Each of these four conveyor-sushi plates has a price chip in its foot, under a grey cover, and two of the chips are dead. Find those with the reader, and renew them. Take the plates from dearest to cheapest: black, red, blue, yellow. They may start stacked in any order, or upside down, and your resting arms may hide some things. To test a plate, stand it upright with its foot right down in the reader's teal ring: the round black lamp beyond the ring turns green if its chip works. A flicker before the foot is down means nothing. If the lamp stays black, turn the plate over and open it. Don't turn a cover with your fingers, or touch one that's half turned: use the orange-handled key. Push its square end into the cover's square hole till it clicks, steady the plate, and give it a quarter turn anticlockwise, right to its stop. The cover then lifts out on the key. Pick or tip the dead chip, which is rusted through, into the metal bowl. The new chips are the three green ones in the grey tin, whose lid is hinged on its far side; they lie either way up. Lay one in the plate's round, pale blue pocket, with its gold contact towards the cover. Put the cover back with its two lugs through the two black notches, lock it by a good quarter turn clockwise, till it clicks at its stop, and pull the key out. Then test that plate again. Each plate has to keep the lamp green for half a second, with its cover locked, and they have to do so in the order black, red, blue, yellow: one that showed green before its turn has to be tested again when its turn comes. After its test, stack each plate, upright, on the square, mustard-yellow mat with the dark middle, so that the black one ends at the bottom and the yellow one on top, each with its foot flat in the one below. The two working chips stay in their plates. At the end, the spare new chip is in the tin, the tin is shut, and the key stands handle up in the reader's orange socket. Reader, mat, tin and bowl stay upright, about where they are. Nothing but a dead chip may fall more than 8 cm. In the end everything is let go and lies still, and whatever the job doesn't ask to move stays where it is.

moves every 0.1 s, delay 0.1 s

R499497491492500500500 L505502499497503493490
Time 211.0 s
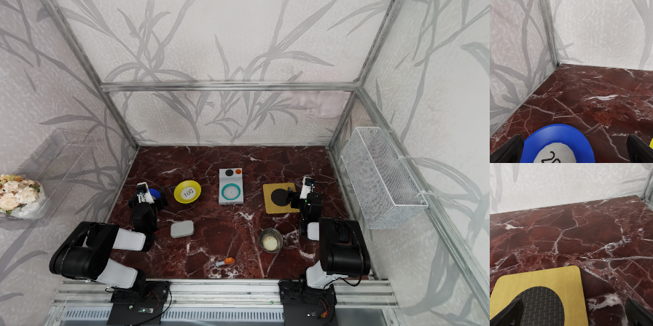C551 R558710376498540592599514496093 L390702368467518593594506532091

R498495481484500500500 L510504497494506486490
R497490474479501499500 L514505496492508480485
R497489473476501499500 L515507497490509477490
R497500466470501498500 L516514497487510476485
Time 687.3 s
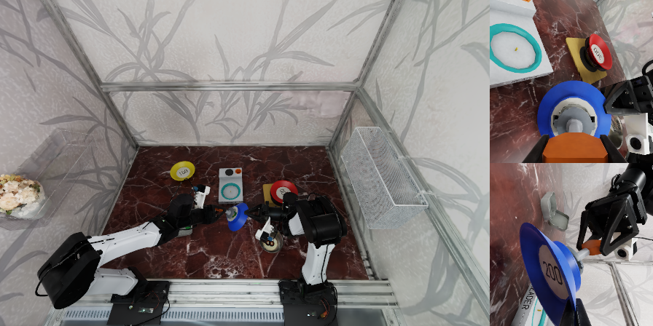C551 R496705343401508509492400504003 L474702344575549545564431467044

L501499502
hold
hold
hold
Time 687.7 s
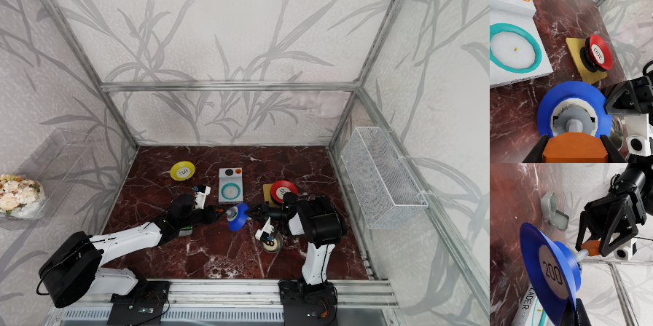C551 R496705343401508509492400504003 L474702345575548545565431467044

L501501501
L502501501
L502502501
L502502500
hold
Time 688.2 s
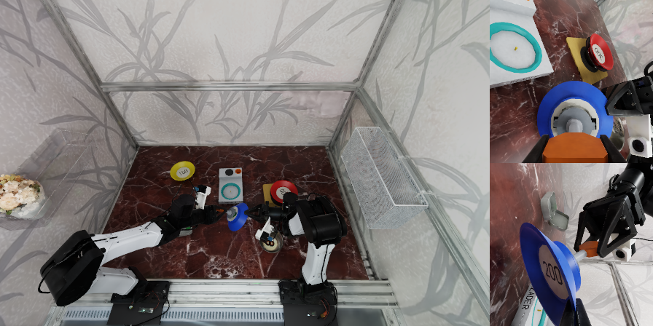C551 R496705343401508509492400504003 L474703345575548545565431467044

hold
hold
hold
L500501500
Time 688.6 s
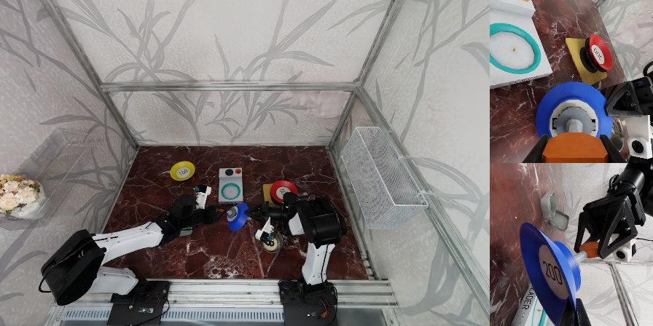C551 R496705343401508509492400504003 L475703345575548546564431466044

L501502499
L501502499
L501502499
L501501500
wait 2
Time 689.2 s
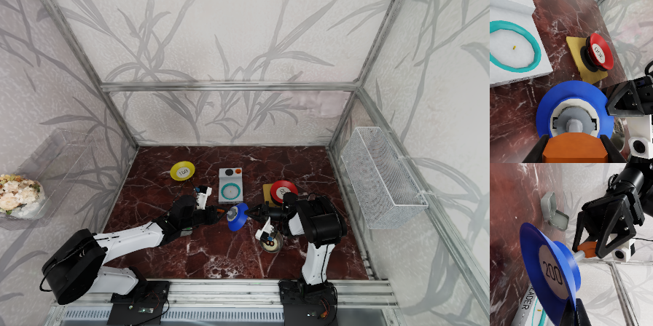C551 R496705343401508509492400504003 L475703345575548545565431467044

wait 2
L501500501
L501501500
L501501499
L501501499
L502502499
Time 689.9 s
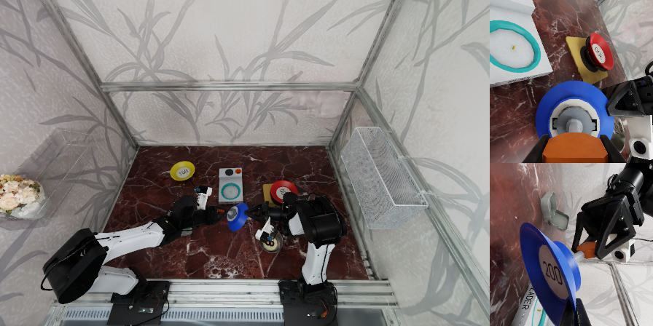C551 R496705343401508509492400504003 L476703345575548545564431466044

L502503499
L503504500498501501490
L503503501497503501490
L503502502496504502490
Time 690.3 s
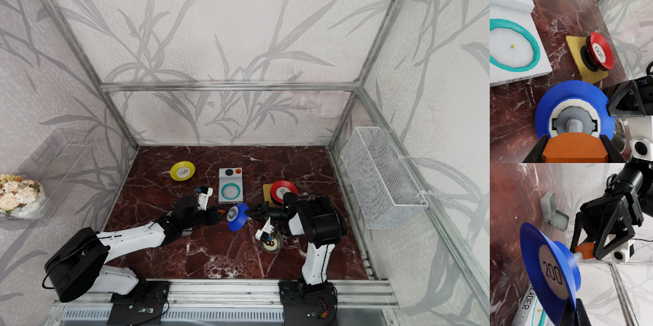C551 R496705343401508509492400504003 L476704345575548545565431467044

L504501502495505502490
L504501500496505502490
L503501498497504502490
L502501497498504502490
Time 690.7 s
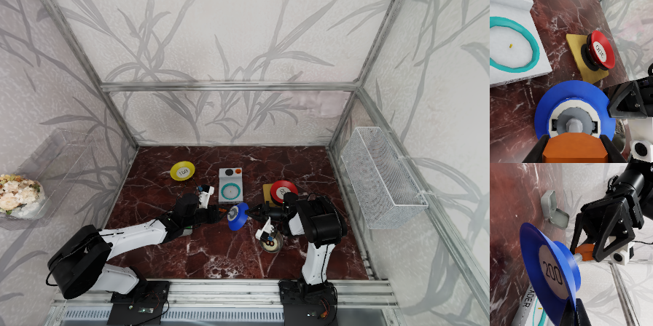C551 R496705344401508510492400505003 L477704346575550543565431467044

L502501497498504501490
L502501497498503501490
L502501497498503501490
L502501497498502501490
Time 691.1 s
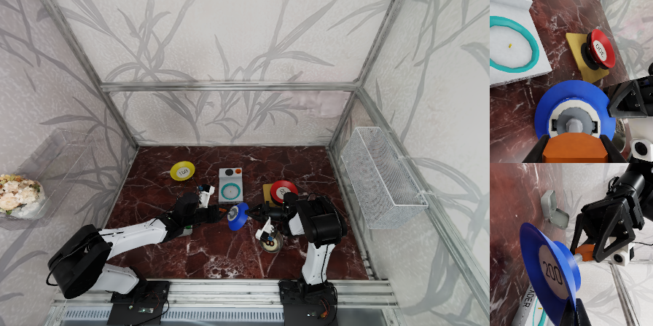C551 R496705344401508510492400505003 L477704346575551542565432467044

L501501497
L501501498
L500501498
L500501498
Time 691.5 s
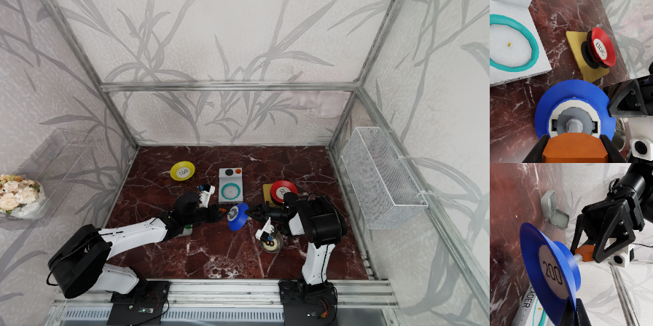C551 R496705343401508510492400505003 L477704345576552540565431467044

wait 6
L500501500500502500490
L501501500501504500490
L501501500506510500490
L501501500512514500490
L501501501517518499490
L501501500520519499490
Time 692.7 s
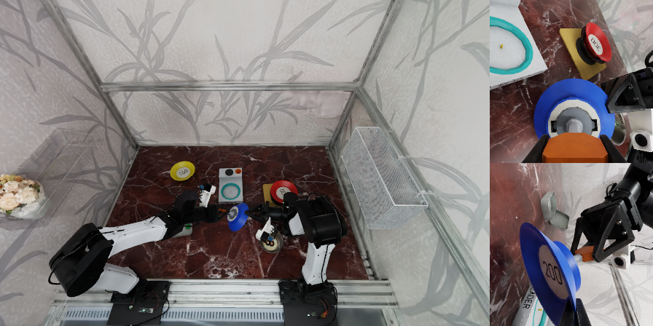C551 R496705343401508510492400505003 L477704346581548534559434453044

L501501499522520498490
L501500499523520498490
L501500499523520498490
L501500498523520498490
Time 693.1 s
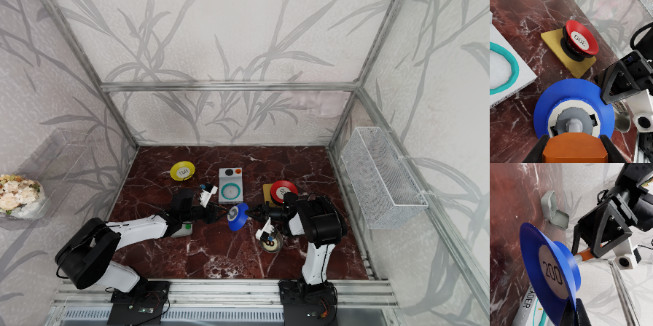C551 R496705343401508510492400505003 L477704346588541526546444432044

L501500497523521497490
L501500497523521497490
L501499497523521497490
L502499497523521498490
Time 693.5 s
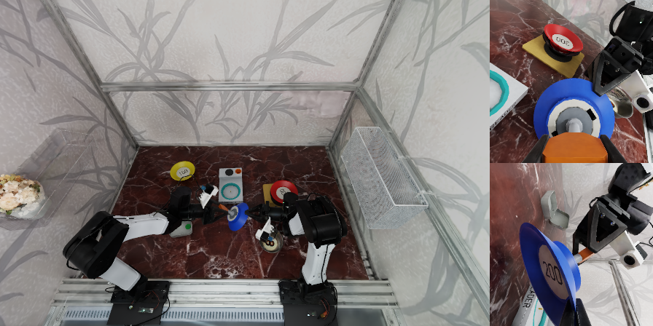C551 R496705343401508510492400505003 L477705346592534517532456416044

L502499497523521498490
L502499497523521498490
L502499497523521498490
L502499497522521497490
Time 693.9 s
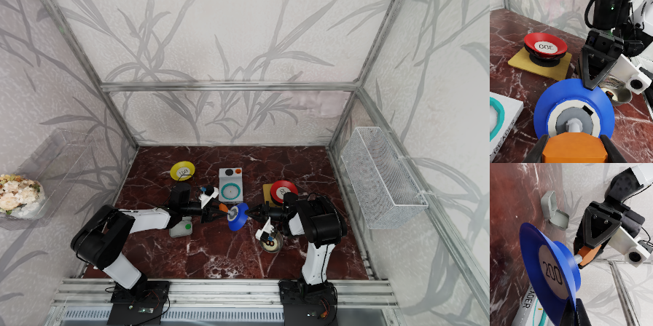C551 R496705343401508510492400505003 L477704347595530503511476404044

L502500497522521497490
L502500497522522497490
L502500496523522497490
L502500496523522497490
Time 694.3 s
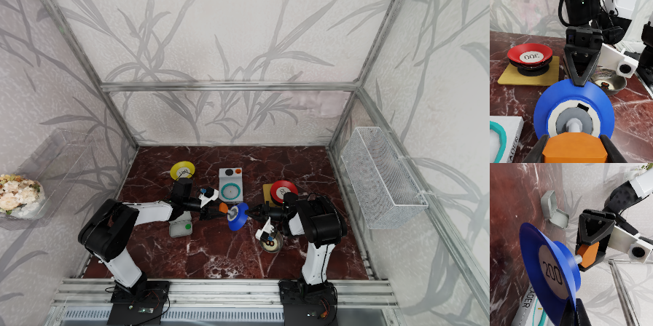C551 R496705344401508510492400505003 L477704347595529491493492401044

L501500495519518497490
L501500494515514498490
L501500494512511498490
L501500495510510498490
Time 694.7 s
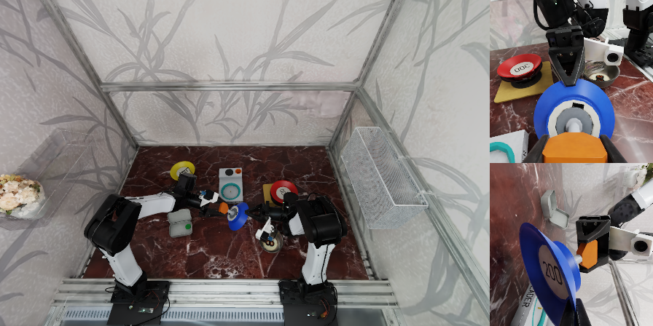C551 R496705343401508510492400504003 L478704347594530482479508403044

L501501496508509498490
L501501496507509498490
L501501496506508498490
L501501496506508498490
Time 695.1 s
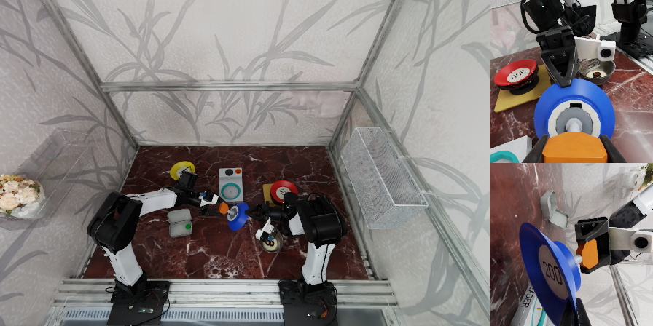C551 R496705343401508510492400504003 L478704347593531478472516405044

L501501495506508498490
L500501495506508498490
L500501495506508498490
L500501495505508498490
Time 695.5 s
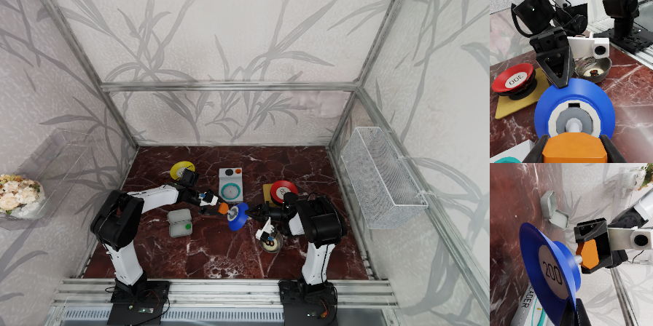C551 R496705343401508510493400504003 L478704347591532474466522409044

L500501495505508498490
L500501495505508498490
L501501495505508498490
L500500500500500500490
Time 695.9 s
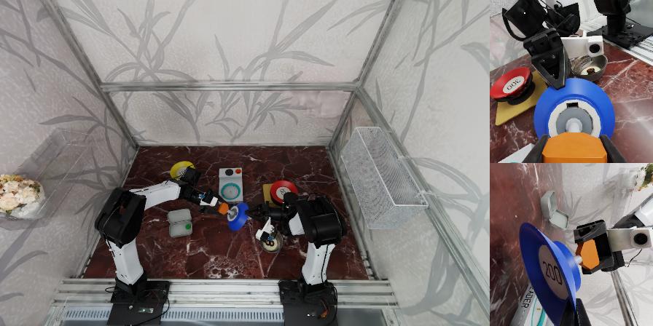C551 R496705343401508510492400503003 L478704347589533470461526412044

L500500500500500500490
hold
hold
hold
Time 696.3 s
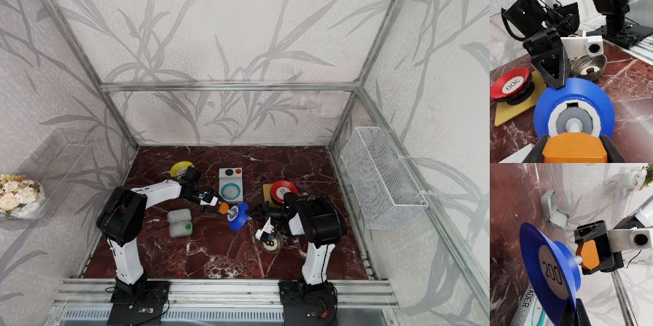C551 R496705343401508510492400504003 L478704347590533470461525411044

L500499497499499500490
L500499496497497499490
L500499494496495499490
L500498494495495499490
R500499502 L501497496496496499490
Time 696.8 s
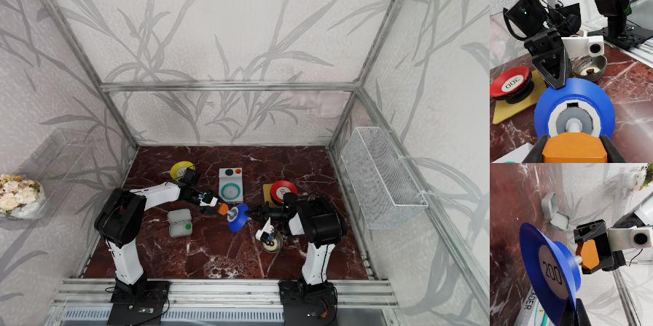C551 R496705343401508508492401507003 L477704346591531473465523409044

R501499503 L501497498497498500490
R501499503 L500496499497497500490
R501499503 L498495500497496500490
R501499503 L497494499498496500490
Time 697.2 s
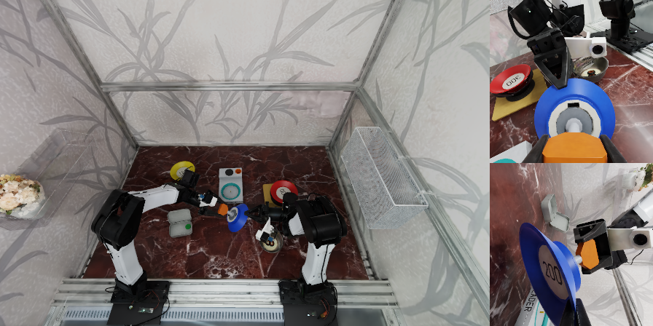C551 R496705343401508508492400506003 L477704346592530474467520408044

R501500503 L496493497499495500490
R501500503 L495492496499495500490
R501502503 L494492496500495500490
R501503503 L493492497500495501490
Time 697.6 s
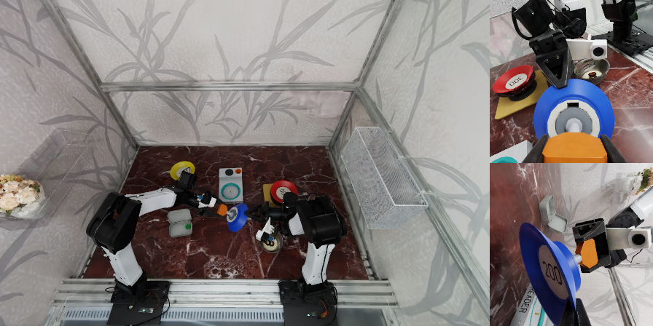C551 R495704342400507507494400503003 L476703345593530477470522407044

R502504504498503499497 L492491497500494501490
R502505504498503499497 L490489497500495500490
R502505504498503499497 L489487497500495500490
R502505504497503499497 L485483499499497499490
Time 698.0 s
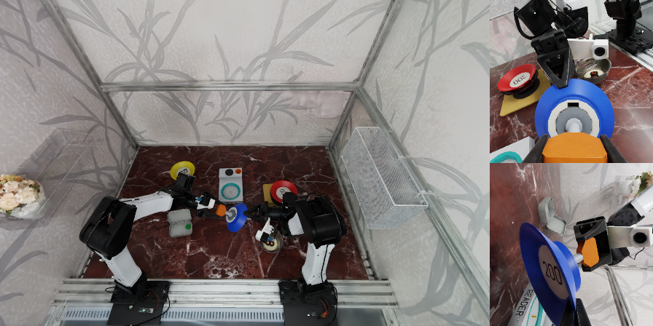C551 R495704343401507508493400502003 L475701344593531481473524407044

R502504501 L482481500498497500490
R501503497 L484486502498498500490
R500503495498498500497 L490489502
R500502495498497501497 L495491501
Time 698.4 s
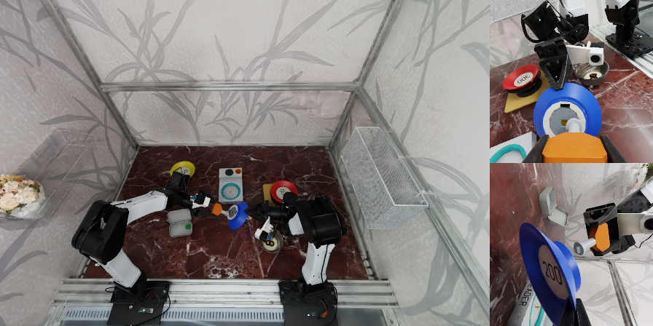C551 R496705344401508512492400503003 L472698343594530481474521406044

R500501495 L496493502
R500500495 L496492503
R499497496 L496492504
R499497497 L497493504
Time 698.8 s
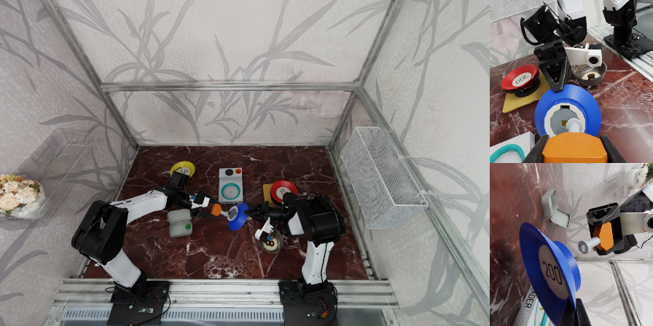C551 R496705344401508510493400505003 L471697343594530481474521406044

R500498498 L498495503
L499498501
hold
hold
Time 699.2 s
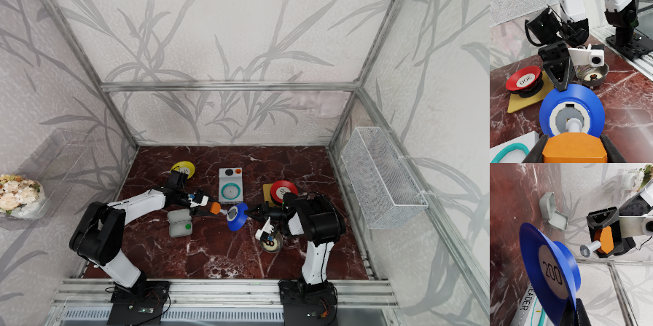C551 R496705343401507509493400504003 L470696344594530482475522406044

hold
hold
R500498503492502499497 L488500500502495506490
R499494506484504498497 L475499500504490512490
R498491510477505498497 L464500500506486518490
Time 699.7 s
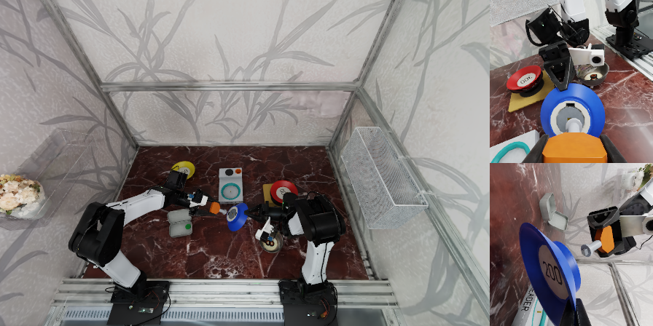C551 R496705343401508509493401510003 L468694344594532486478524406044

R497487516475506498497 L459507497505484522490
R496489521473506498497 L458517495502483524490
R496493522471507497497 L457523494500482526490
R497495518470508497497 L454524495499481526490
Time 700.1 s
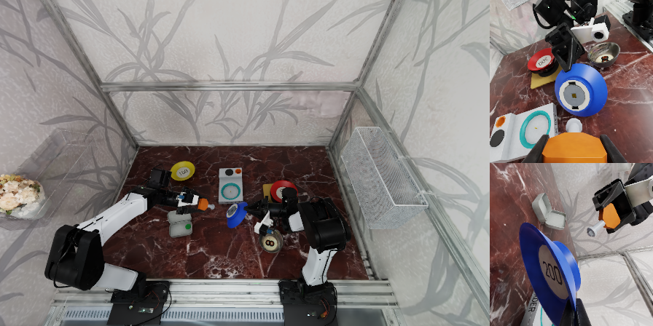C551 R495702349401512511493407537003 L454690345586550508490531406044

R498496515470509497497 L451522496499481527490
R498496512471510497497 L449521496499480527490
R498496513472510497497 L449520495499481527490
R497494513472511497497 L448520495498481526490
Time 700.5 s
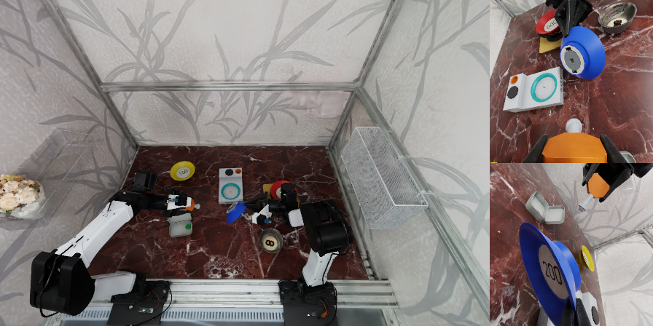C551 R495702352403517515495420559003 L442689345573564524500535406044

R496493514473510497497 L447520495498481526490
R495493513473510497497 L447519495498480526490
R495494513473510497497 L447517495498480526490
R495494512473510497497 L448515496498480526490
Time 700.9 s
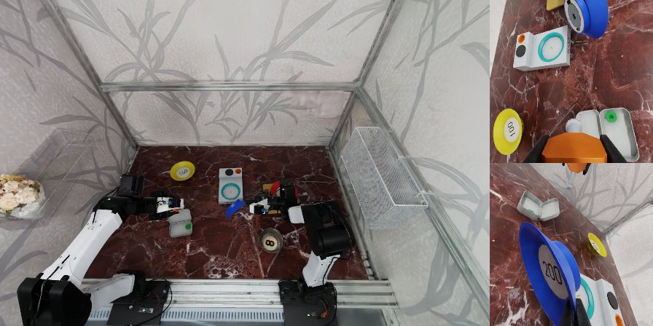C551 R495702356405523519500438579003 L427690344552576538509539408044

R495494511473509498497 L448515497497480526490
R495493512473509498497 L448514497497479526490
R495492512474509498497 L447511498498478526490
R495493512473509497497 L448507499499478525490
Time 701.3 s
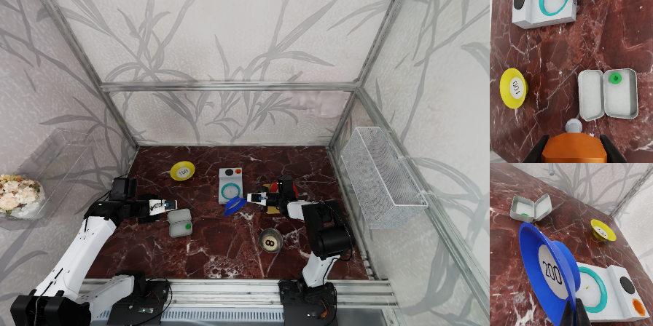C551 R495702361407530521508461592003 L414691343527585545515542411044

R494495511473509497497 L449506499500479524490
R494497511472509497497 L462506500499484518490
R495500510471509497497 L474506501499489512490
R495503510471509497497 L484506501498492508490
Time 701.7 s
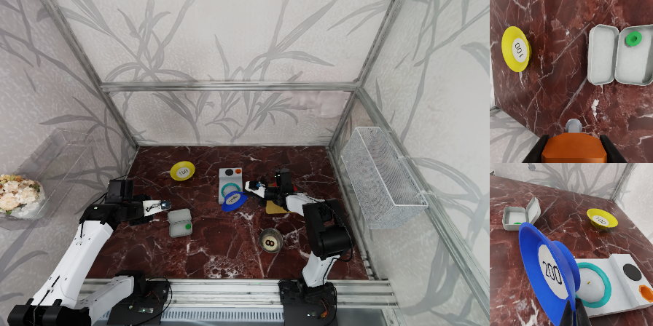C551 R494700366409536521516484597003 L404691343507587548519546414044

R495504509470509497497 L488506501499494505490
R495503508470509497497 L490506501499495504490
R494502508471508497497 L492506501499496504490
R494502507471508497497 L493506501499496503490
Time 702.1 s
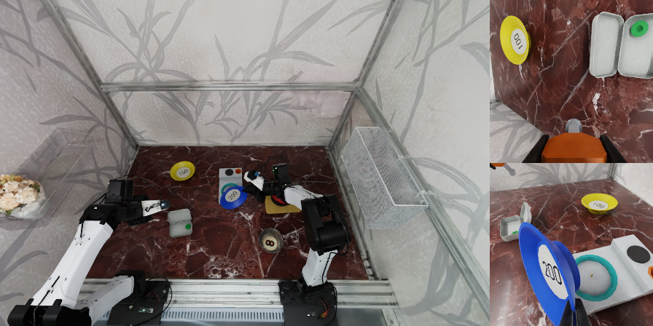C551 R494701370412543519526511596003 L402691343503588548521547414044

R494502506471508497497 L496505501499498502490
R495503504471508497497 L498504501
R495503504471508497497 L500503502
R495503503471508497497 L501501502
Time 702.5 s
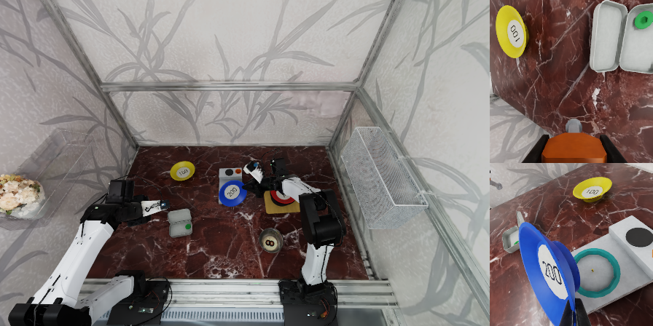C551 R493702375414549514535538586003 L401692342500588547522546414044

R495502503471508497497
R495502502471508497497
R495502501471507497497
R495503502471508496497
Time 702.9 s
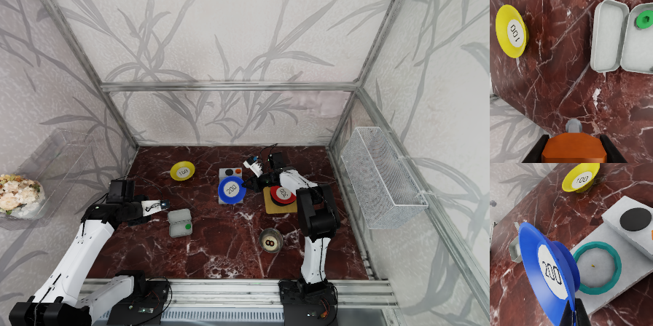C551 R493704378416553508543558569003 L401692343500588548522546414044

R495504502472509496497
R495505502472510494497
R495506502473510493497
R495507502473510493497
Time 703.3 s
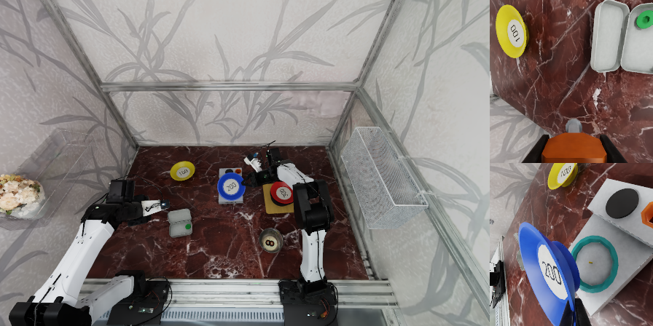C551 R492706382418558503552571547003 L401692343500588548522546414044

R495508501473510493497
R496509498474510493497
R496509496476509493497
R496507494479507494497
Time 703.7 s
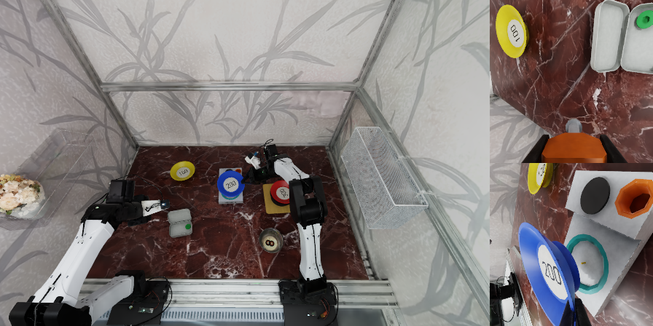C551 R492710384422562499560576523003 L401692343500588548522546414044

R495506494481506494497
R495505495482506495497
R495505495482506495497
R496503494487503496497
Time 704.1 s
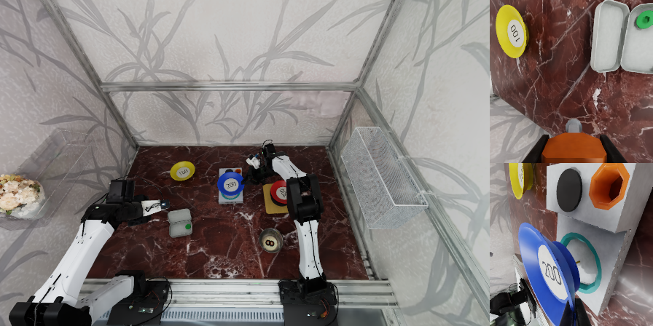C551 R492713385424565494564576506003 L401692343500588548522546414044

R496501492491501497497
R496498491495499498497
R495496493497498498497
R495496494498498499497
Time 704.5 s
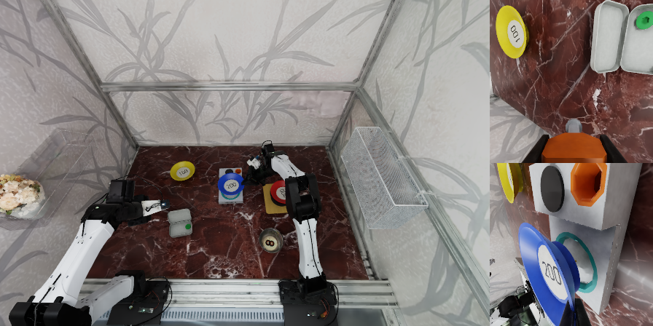C551 R493714385425565493565576501003 L401692343500588548522546414044

R495496494
R496497494
R497498496
R499498499
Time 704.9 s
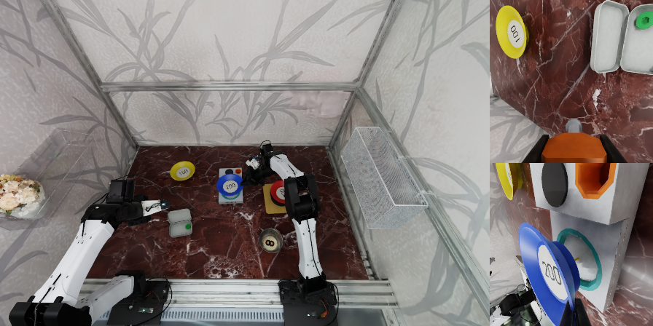C551 R491713383425566490566575500003 L401692343500588547522546414044

hold
hold
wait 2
R502505501
R502509501
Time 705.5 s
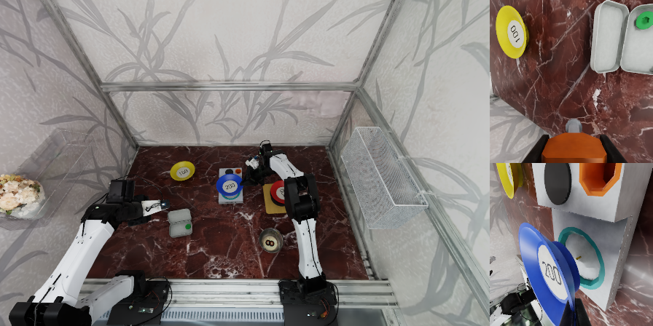C551 R491713383425566490566575501003 L401692343500588547522546414044

R503513501
R504517501501500499497
R504518500
R504517499
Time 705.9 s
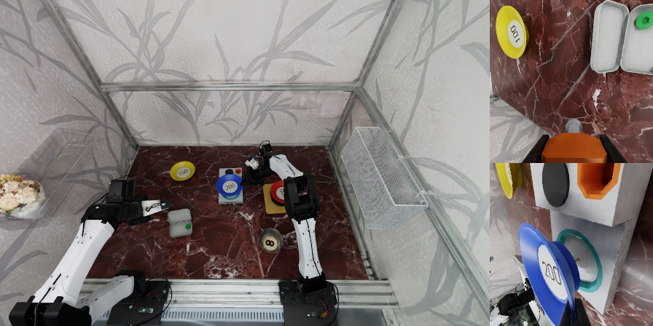C551 R491715383426566490566575502003 L401692343500588547522546414044

R504515500
R503514500
R503515500
R503516499
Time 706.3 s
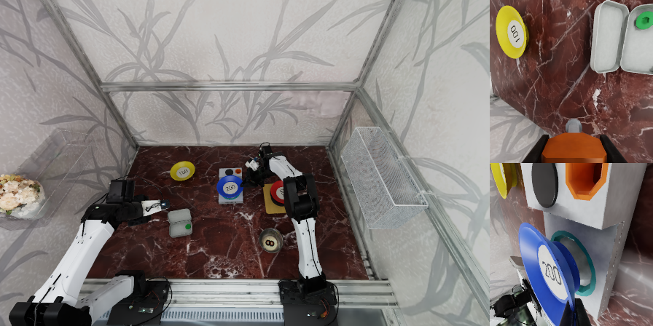C551 R491717384426566491566575503003 L401692343500588547522546414044

R503516499
R503515499
R503512499
R503510499
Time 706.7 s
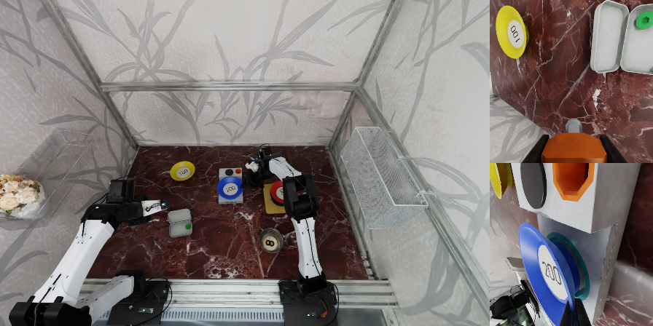C551 R491719384426566491566575503003 L401692343500588547521546414044

R501508499499501500514
R500507499499501501506
R499507498499501501508
R498506497
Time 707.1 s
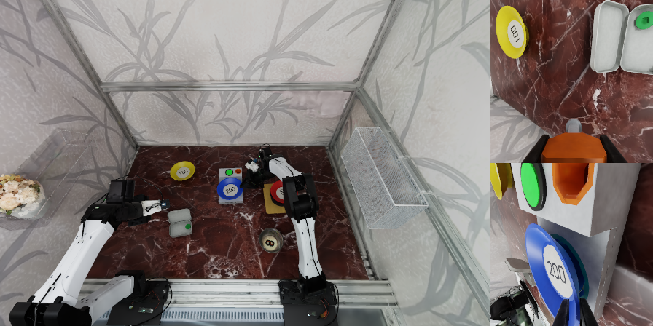C551 R491719384425566492566575504011 L401692343500588548521546414044

R498506496
R498506496
R499505496
R499505496
R499505496
R499505496
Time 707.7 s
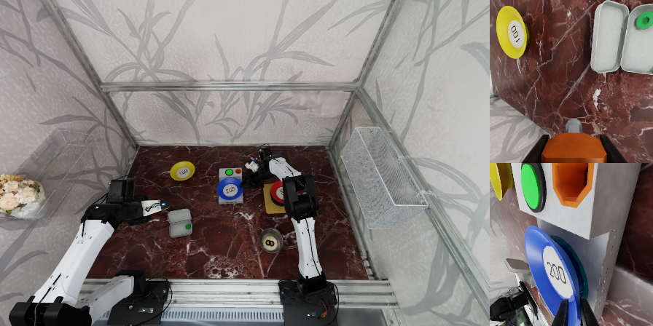C551 R491720384425566492566575503013 L401692343500588548521546414044

R499504496
R498503497
R499501499
hold
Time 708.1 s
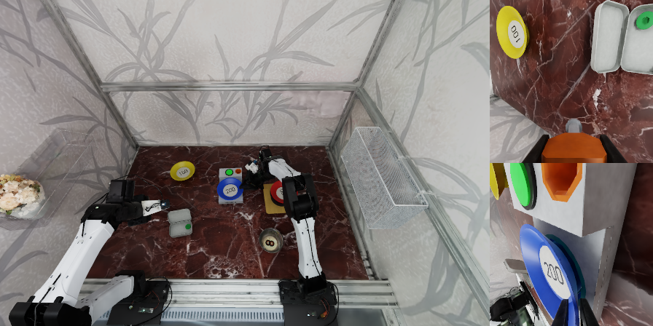C551 R491721383425566491566575502013 L401692343500588548521546414044

hold
hold
R501501500500500500494
R502502500500500500494
R502502500500500500491
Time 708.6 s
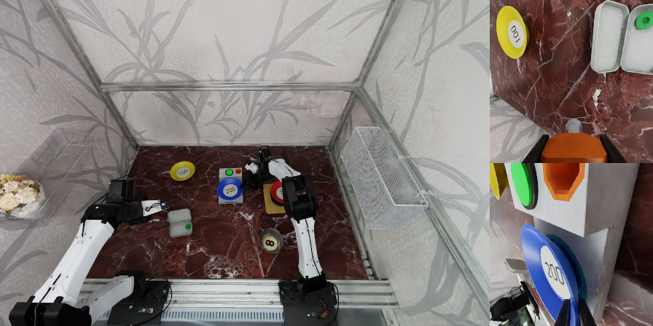C551 R490721383425566491566575502005 L401692343500588548521546414044

R502502500500500500495
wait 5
R497495500
R494490499
R494485500
R493480500
R495473500
